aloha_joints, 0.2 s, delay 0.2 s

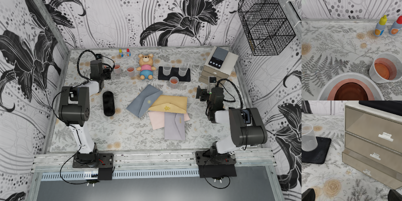R joints 2 88 20 43 6 -1, 377 -312 89, 91 -6 -41, -4 -100 6, 92. L joints -3 112 62 15 -2 -4, 518 288 93, 83 1 -56, 2 -100 0, 49. Camera -166 21 995, 46 -1 -89, -3 -100 0
[-0.049, 1.953, 1.076, 0.261, -0.040, -0.072, 0.53, 0.029, 1.528, 0.346, 0.754, 0.097, -0.013, 1.00]

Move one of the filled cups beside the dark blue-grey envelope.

[-0.371, 1.892, 0.931, 0.288, -0.228, -0.222, 0.52, 0.029, 1.528, 0.346, 0.754, 0.097, -0.013, 1.00]
